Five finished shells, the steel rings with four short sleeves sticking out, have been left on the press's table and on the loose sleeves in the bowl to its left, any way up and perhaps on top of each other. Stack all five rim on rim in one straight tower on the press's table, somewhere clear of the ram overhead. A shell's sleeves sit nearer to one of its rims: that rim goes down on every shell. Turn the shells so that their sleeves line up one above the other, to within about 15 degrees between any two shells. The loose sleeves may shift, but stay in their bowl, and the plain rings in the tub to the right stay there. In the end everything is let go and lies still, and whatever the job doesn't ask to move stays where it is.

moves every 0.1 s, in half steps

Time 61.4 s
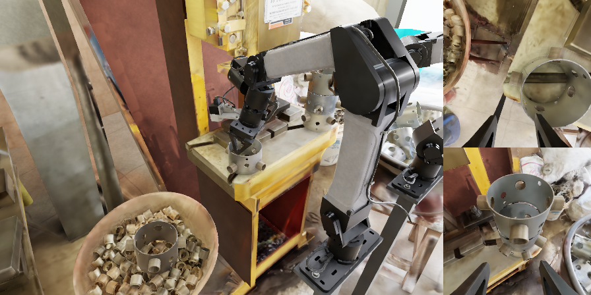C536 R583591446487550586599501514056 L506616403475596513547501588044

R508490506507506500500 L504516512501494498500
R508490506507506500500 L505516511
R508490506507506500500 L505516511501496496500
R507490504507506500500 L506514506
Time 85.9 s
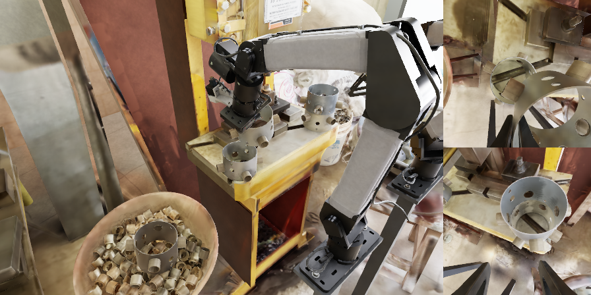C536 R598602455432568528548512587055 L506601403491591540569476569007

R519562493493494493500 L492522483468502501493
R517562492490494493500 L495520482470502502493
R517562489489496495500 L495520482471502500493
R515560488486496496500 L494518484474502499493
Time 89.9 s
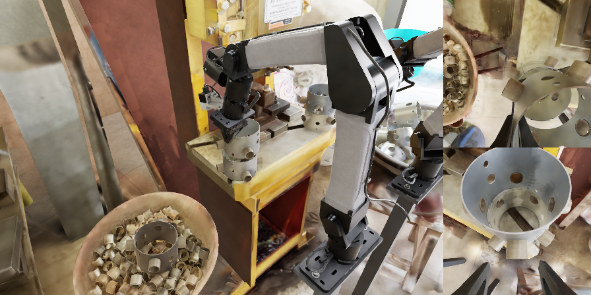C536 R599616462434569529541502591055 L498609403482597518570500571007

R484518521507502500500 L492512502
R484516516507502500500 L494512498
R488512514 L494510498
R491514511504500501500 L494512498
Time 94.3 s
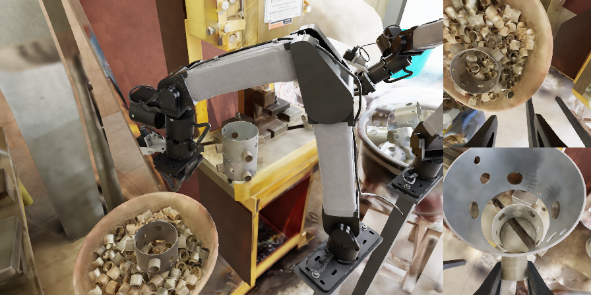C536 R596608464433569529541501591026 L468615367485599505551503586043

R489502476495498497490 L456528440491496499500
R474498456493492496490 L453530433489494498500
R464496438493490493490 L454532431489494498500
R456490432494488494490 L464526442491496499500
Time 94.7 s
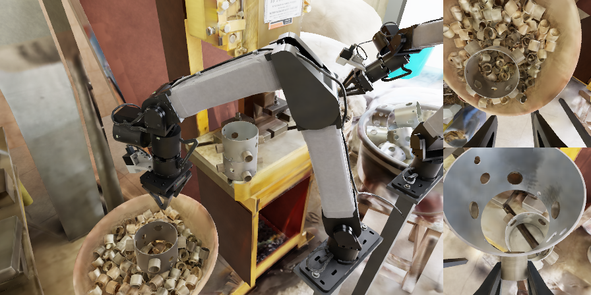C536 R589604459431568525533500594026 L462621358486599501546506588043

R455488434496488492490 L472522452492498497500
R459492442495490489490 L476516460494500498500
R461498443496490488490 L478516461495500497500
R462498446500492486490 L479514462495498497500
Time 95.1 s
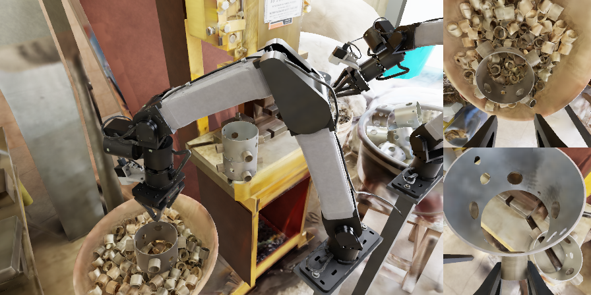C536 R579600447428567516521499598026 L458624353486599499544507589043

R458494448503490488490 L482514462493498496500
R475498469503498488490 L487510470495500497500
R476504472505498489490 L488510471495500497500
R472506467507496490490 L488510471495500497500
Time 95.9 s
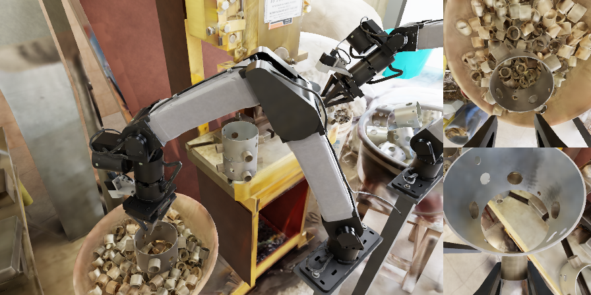C536 R566597428428569500499499600026 L454628348486599497541509591043

R438494492516494498490 L489510469496500495500
R423484490515492503490 L489514466496500495500
R417478498517494504490 L491516467494500494500
R428480510517500507490 L493512471494500494500
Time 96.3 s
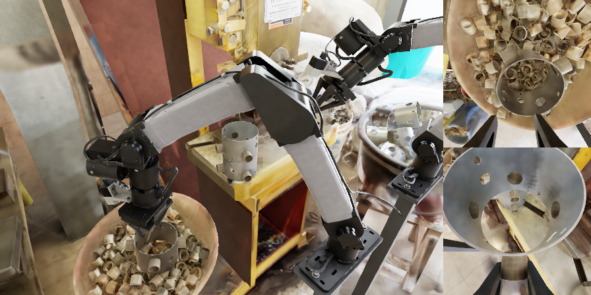C536 R556596419428569491486498599026 L452630345487599496540509591043

R426478511517502507490 L493512471495500497500
R421476510517502507490 L491512470495500497500
R412476509516502508490 L493514471496500495500
R411476511516502508490 L494518472497500493500
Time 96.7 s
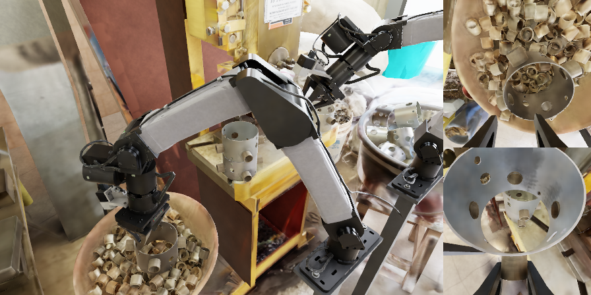C536 R546592414428568486478496597026 L451631343486599495538510592043

R416484518514504507490 L495518475497500493500
R418486522514506507490 L496514478
R422492527514508507490 L496512481498500496500
R425496530514508507490 L496510481
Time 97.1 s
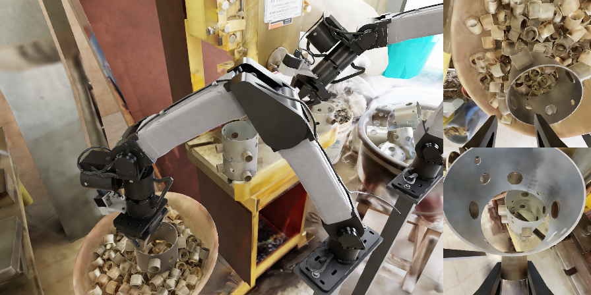C536 R537591411429568483473496596026 L450633341486599495537510592043

R429498534513510506490 L498508482
R432500537513510506490 L502508482497500493500
R437502537513510506490 L503508485497500493500
R438502536512510508490 L503506485497500493500
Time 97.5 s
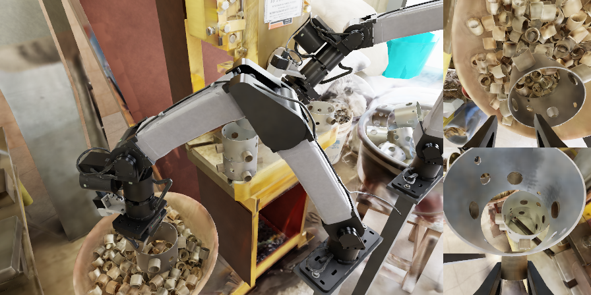C536 R530592412429568481471497596026 L449634341486599495537510592043

R443506534511508505490 L503504485497500493500
R447506532509508504490 L503504485497500493500
R457504529508508506490 L507504486497500493500
R465508524508508503490 L511504491497502493500
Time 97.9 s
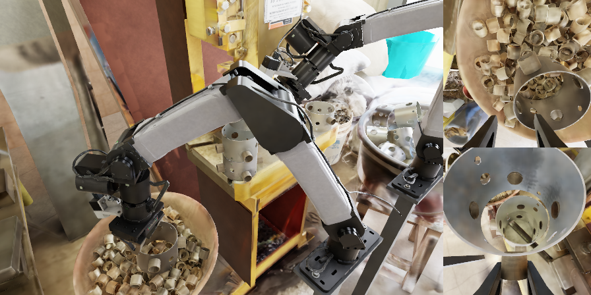C536 R526592413430569481471497596026 L448634340486599494536510593043

R470514521506506502490 L513502494499502494500
R468516519506504499490 L510502499
R471520519502504497490 L507502500
R475522517502504497490 L504502501
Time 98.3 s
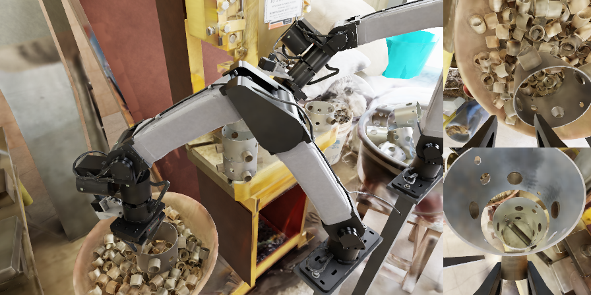C536 R524593414430569480471498596026 L449634339488599494537510592043

R480522516502504494490
R484522513503504495490
R486518514503504495490
R488518514504504498490
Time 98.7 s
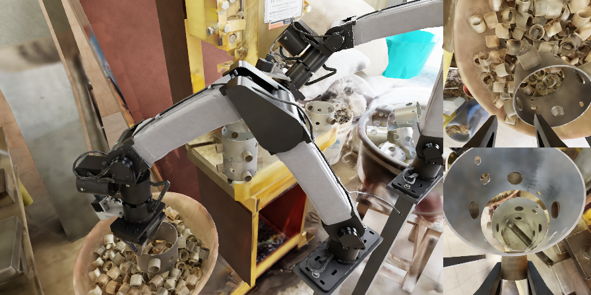C536 R523594414431570479470499596026 L449634339488599494538510592043

R488516514504504498490
R488518514504504498490
R488518514504504498490
R488514514506504499490
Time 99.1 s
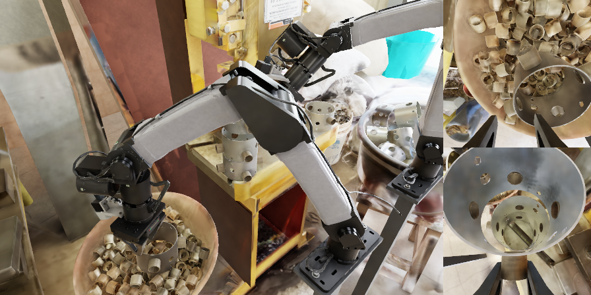C536 R522596414432571479470500595026 L449634339488599494538510592043

R489506512504504501490
R492498512506504502490
R492494512507504504490
R493496510505504503490
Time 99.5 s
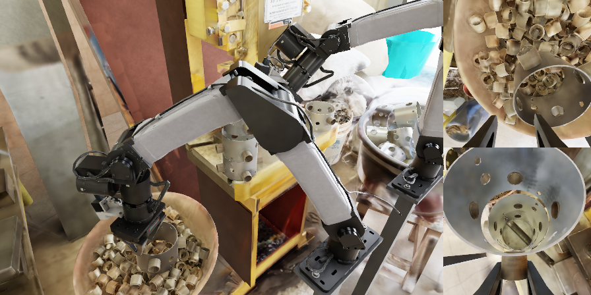C536 R522596415433571480471500596026 L449634339488599494538510592043

R496496507505502503490
R497498505
hold
hold
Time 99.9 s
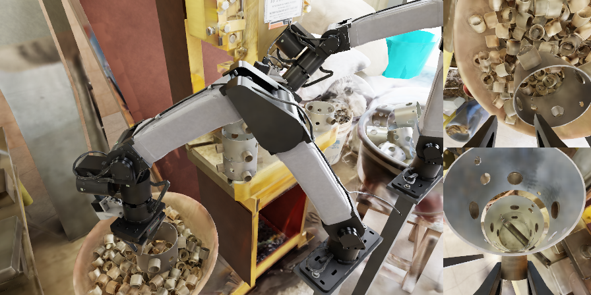C536 R521596416432571482472498596026 L449634339488599494538510592043

hold
hold
hold
R500508500496502502490 L499516497498500499500
R498518503493502507490 L499532494496502499500
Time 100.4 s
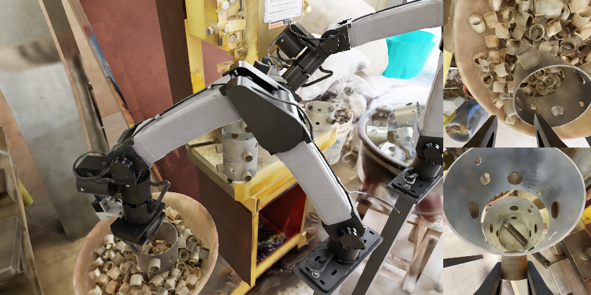C536 R521596416431570482472497596026 L450635339489599494538510592043

R499522502493502507490 L497546493
R503528495492500504490 L493548493
R506524492491498503490 L486540493495502504500
R504514491491498503490 L484524492496502507500
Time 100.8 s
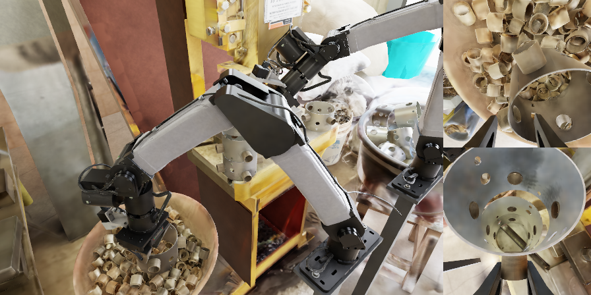C536 R520598416429568483473496596026 L451642339491599493538510592043

R507512490490498501490 L483516493496502507500
R508512491489498498490 L482514495497502508500
R511514491491498496490 L483516496498502506500
R514516490491498496490 L485516497
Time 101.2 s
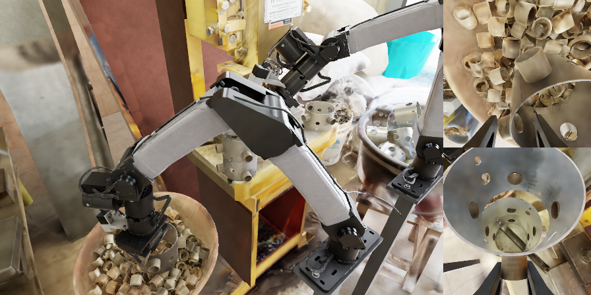C536 R520598416428568483473495596026 L449644338489599493538511592043

R516520491489498495490 L489516498
R513520492491498496490 L491512499
R511522491489498498490 L494506498
R511524491491498496490 L494504498
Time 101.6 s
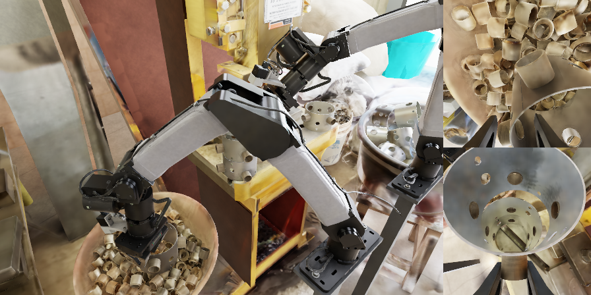C536 R520599416428568483473496596026 L449645338489599493538511592043

R512526489491498496490 L494504498
R511522491491498496490 L494502498
R511522491491498496490 L494502498
R511520491491498496490 L497502498
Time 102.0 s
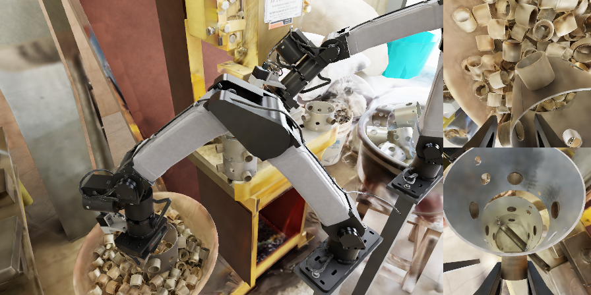C536 R520599416428568483473496596026 L448645338488599493538511592043

R511520491491498496490 L497502498
R511520491491498496490
R510516492491498496490
R506508494494498498490
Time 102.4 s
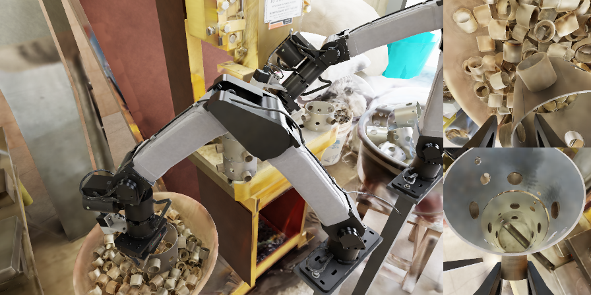C536 R521601415429568481472498596026 L448646338488599492539512592043

R504504498
R503504499
hold
hold
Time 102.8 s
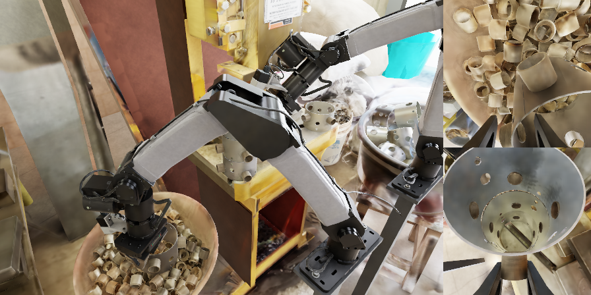C536 R521601415429568479472500596026 L448646338488599492539512592043

hold
hold
R513526499498502489530 L500500500501500498460
R527550499497504479530 L500500500501500498460
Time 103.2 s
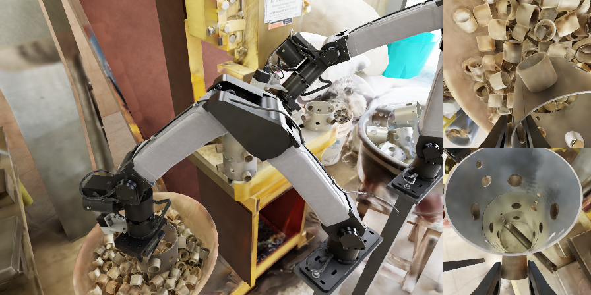C536 R521601415429567479472500596042 L448646338488599492539513591014

R534526496497502483525 L500498500500500500478
R545504494497498486500 L502496504501498498494
R557478497494502487500 L508466506501498496494
R570456499493504486500 L514434504502500494494
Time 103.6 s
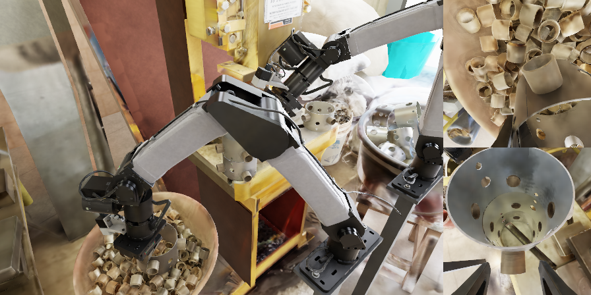C536 R523600416429567478472502596055 L448645337489599491539513591006

R570444482481514482500 L507434504502500497494
R560442463468522479500 L494442506502500504494
R553446456459528475500 L489452505503500507494
R552452458452532471500 L488456507502500508494
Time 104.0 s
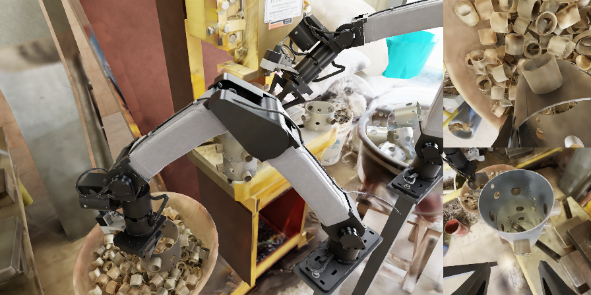C536 R527589414427564477481514597055 L450643337492599491539512591006

R552454472451534470500 L487456506503500509494
R554454483451538470500 L487456506503498509494
R555452486451538470500 L487456506503500509494
R556450484451536470500 L487458506503500509494
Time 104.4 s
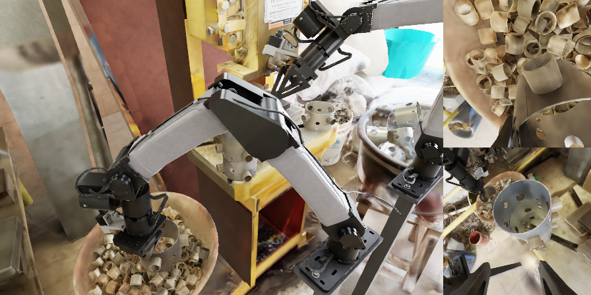C536 R529580413427563474497536593055 L449643337493599491539512591006

R554448483451536470500 L486458507502500511494
R555450479451536472500 L487460506502500511494
R556452477451536472500 L492464519510502514494
R556452477449536471500 L499470531517504514494
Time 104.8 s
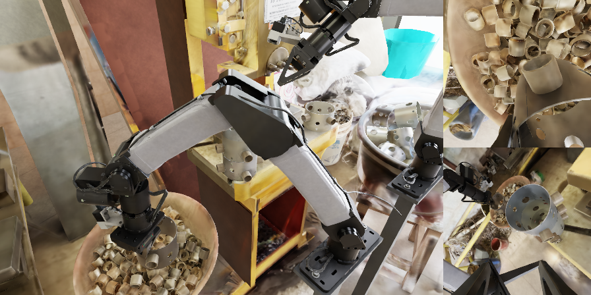C536 R532571412426561471514555582055 L449639338490599492539512591006

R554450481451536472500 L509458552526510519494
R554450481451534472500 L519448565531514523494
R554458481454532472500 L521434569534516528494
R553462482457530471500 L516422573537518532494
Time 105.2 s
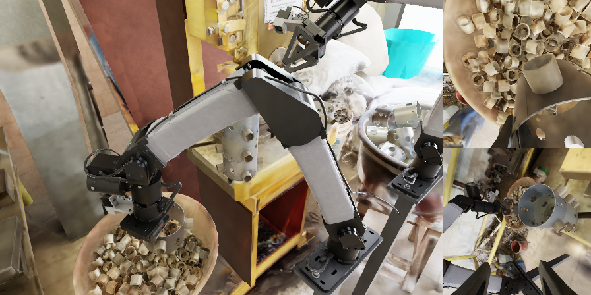C536 R534561411425558469528570565055 L453631343482598504541503591003

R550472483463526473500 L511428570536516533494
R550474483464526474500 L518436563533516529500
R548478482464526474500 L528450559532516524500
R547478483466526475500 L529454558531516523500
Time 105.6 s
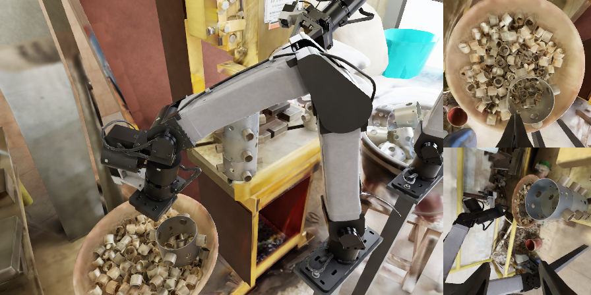C536 R536555410424557468537578550055 L457618350469593520545496589000

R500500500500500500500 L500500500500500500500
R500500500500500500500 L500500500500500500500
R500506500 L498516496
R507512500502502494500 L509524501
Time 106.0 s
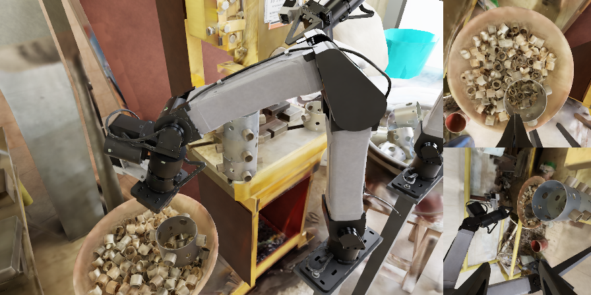C536 R535552410422553467535581548055 L457614351466591523546495589000

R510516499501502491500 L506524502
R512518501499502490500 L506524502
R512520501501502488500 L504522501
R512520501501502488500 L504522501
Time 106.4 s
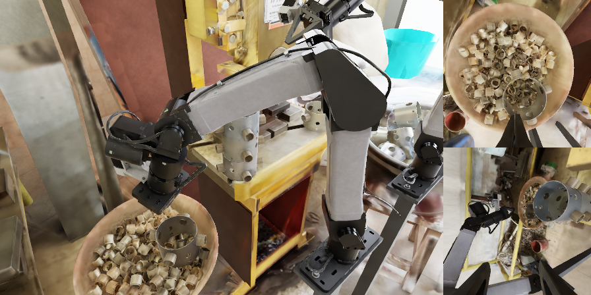C536 R535552410422552467534581548055 L458615351467592522546495589000

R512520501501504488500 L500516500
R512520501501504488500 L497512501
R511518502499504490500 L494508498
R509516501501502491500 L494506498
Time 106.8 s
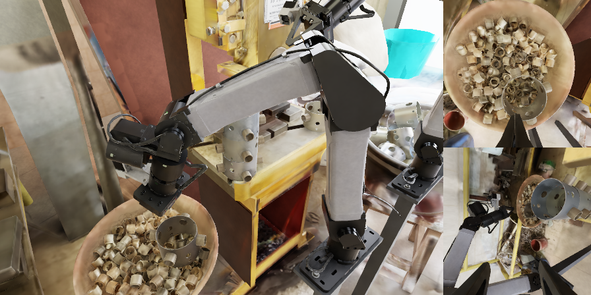C536 R535553410423554467536580547055 L459616351468592522546494589000

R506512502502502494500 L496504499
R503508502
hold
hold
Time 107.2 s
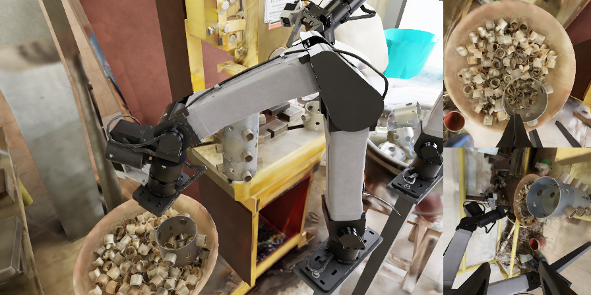C536 R536554410424556468539579547055 L458617351468592522546495589000

hold
hold
L526520498496506485540
L552538498494514470540
L553536497494514470529
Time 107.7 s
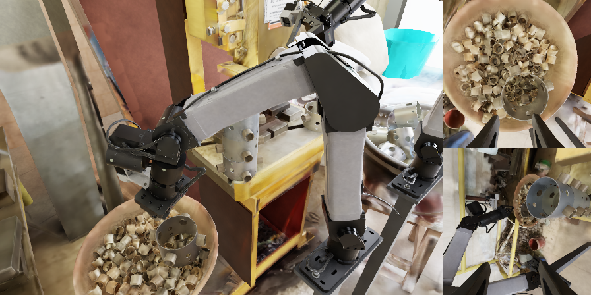C536 R536554410424557468539579548055 L460620351474594521548493588039

L550534497489520469505
L539524495487526472500
L528526494484532473500
L521528494482536473500
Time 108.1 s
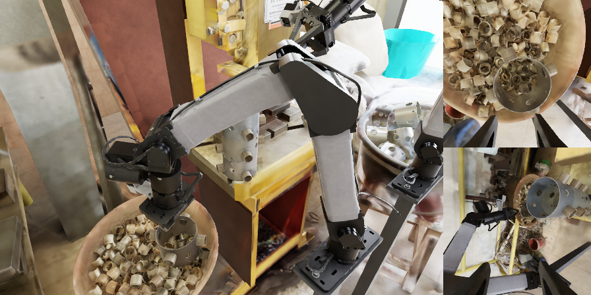C536 R536554410424557468539579548055 L464627349488598518555492583043

L518526495483538475500
L518524495483536475500
L518520495484534477500
L519516493486532478500
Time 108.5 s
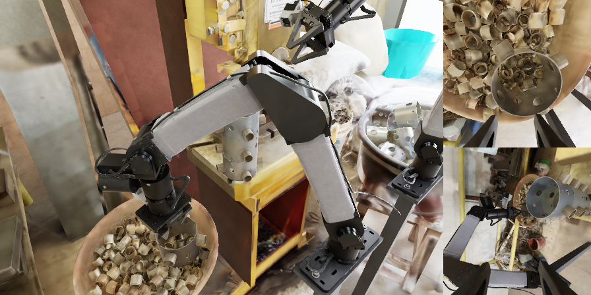C536 R536555410424557468539579548055 L464633348500599511567492574043

L519514493486530478500
L516512494488528478500
L518510495488526478500
L519510496488524478500
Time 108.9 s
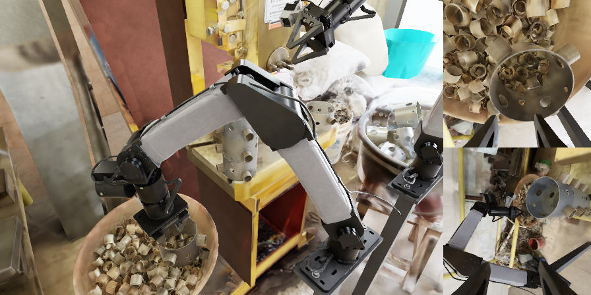C536 R536555410424557468539579548055 L463638347507600505574491566043

L517506497491522482500
L511504498490520486500
L497498498492516494500
L488494499493512500500
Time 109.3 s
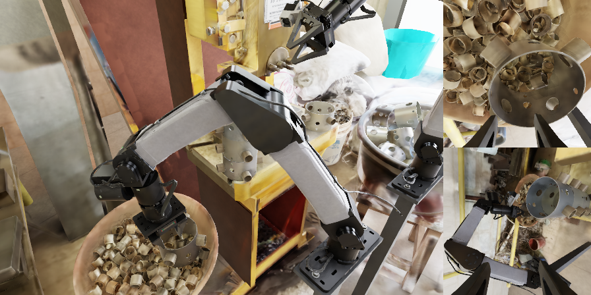C536 R536555410424557468539579548055 L462640347510600501579492561043

L482492502496508502500
L479492503497506505500
L478494504497506505500
L479494506498506506500
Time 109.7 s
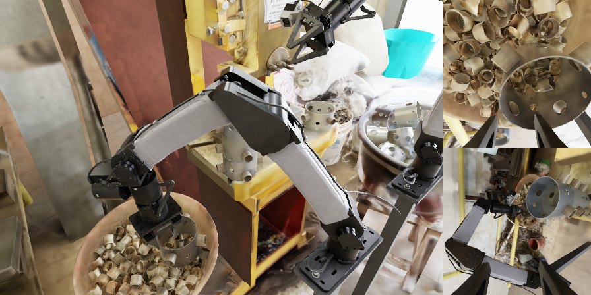C536 R536555410424557468539579548055 L460641346507600499580495560043

L478494507498506506500
L478492507498504506500
L477492509498504506500
L484492509
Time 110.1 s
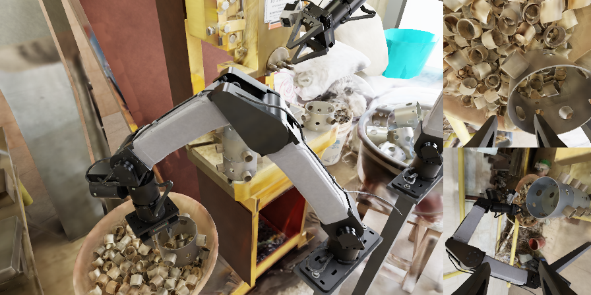C536 R536555410424557468539579548055 L457641347503600499580498560043

L490492508
L496492507
L497492505
L498492506
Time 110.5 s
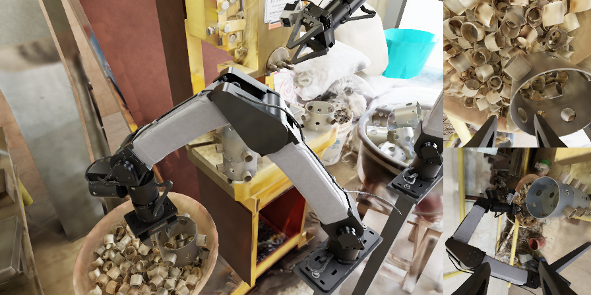C536 R536555410424557468539579548055 L456641347502600499580499559043

L498492506
L501494506
L506496502
L510498499
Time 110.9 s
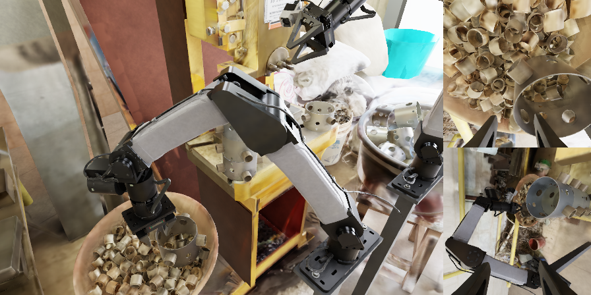C536 R536555410424557468539579548055 L455640348501600499581500559043

L511500498
L508500498
L506500499
hold
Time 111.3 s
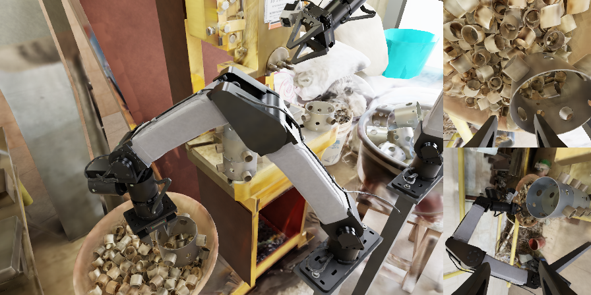C536 R536555410424557468539579548055 L456640348503600499581499558043

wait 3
R504496493497504498500 L493514493501500503500
R508492488493508496500 L487528484501498506500
R514486490487518491500 L486538486501498506500
R519480493483528489500 L485546490500500507500
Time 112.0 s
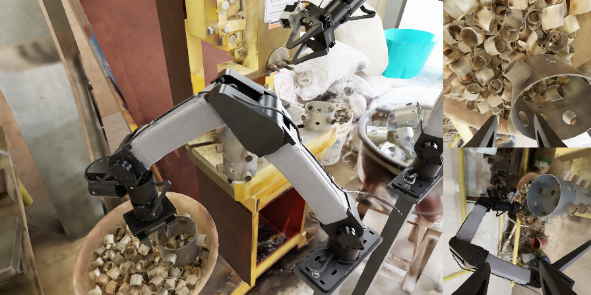C536 R536554409424557468542580543055 L455642348502600499582499557043

R529472496480536487500 L492542490
R535466494478540486500 L494538491
R535468494479536488500 L494528494
R533472493479530488500 L496524495501498503500
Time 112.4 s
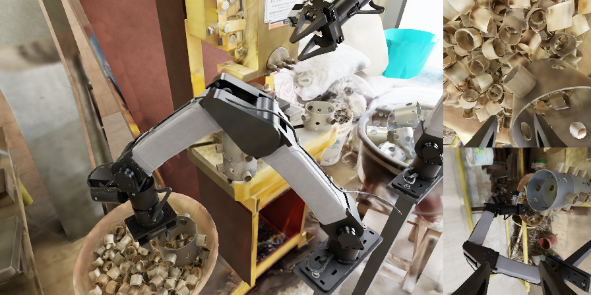C536 R538551408422557473550582529055 L455646348501600499582500557043

R529478496484524492500 L499520494
R525480495488518492500 L502518494
R521484497494512494500 L500514493
R518486498498508496500 L500512493
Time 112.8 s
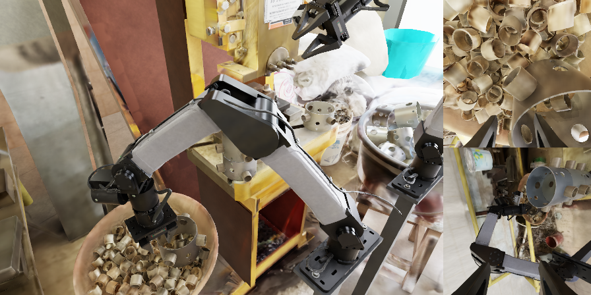C536 R539550407422557474553582522055 L455647348502600499582499557043

R518486498499506497500 L500512493
R517486499501506496500 L500512493
R517486499501506496500 L500508493
R517486499499506497500 L499504494
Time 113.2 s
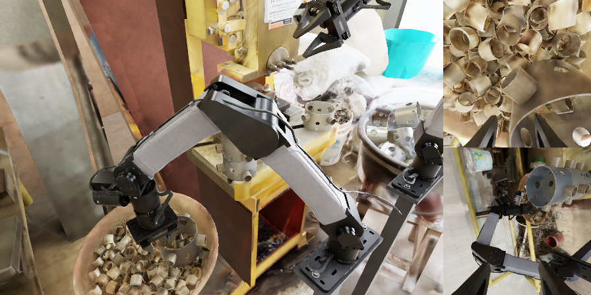C536 R540549407422557474553582521055 L455648347501600499582500557043

R514492500499506497500 L497502493502498501460
R512498501 L498500496502498501460
R507498500 L504470498499498497479
L513440499499500494495
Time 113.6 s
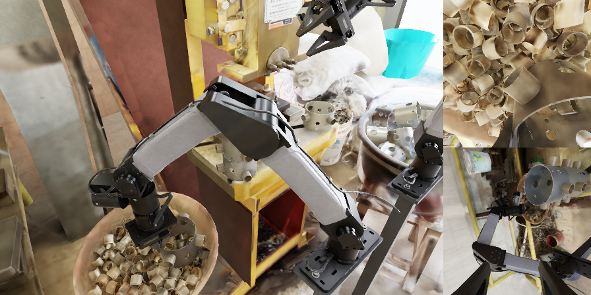C536 R542548407422558476555581520055 L455649346501600498582500558005

L514436500499500494500
L505438503501500498500
L498444503501500503496
L495446504
